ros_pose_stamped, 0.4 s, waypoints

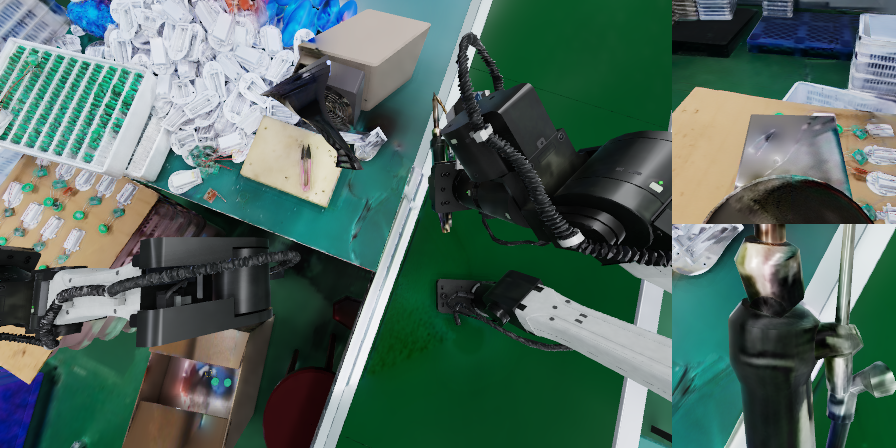R 202 -165 161, 42 7 -90, 17 -99 0, 32. L 21 589 172, 23 95 -22, 97 -23 0, 56. Camera 51 0 552, 17 3 -99, 5 -100 -2
right_pose: {position: {x: 0.2023, y: -0.1651, z: 0.1608}, orientation: {x: -0.972, y: -0.085, z: -0.220, w: 0.018}}
right_gripper: {position: 0.0319}
left_pose: {position: {x: 0.0207, y: 0.5891, z: 0.1717}, orientation: {x: -0.612, y: -0.484, z: -0.493, w: 0.386}}
left_gripper: {position: 0.0556}

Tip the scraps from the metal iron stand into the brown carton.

right_pose: {position: {x: 0.2023, y: -0.1651, z: 0.1607}, orientation: {x: -0.972, y: -0.085, z: -0.220, w: 0.017}}
right_gripper: {position: 0.0000}
left_pose: {position: {x: 0.0663, y: 0.5745, z: 0.1825}, orientation: {x: -0.618, y: -0.484, z: -0.490, w: 0.380}}
left_gripper: {position: 0.0149}
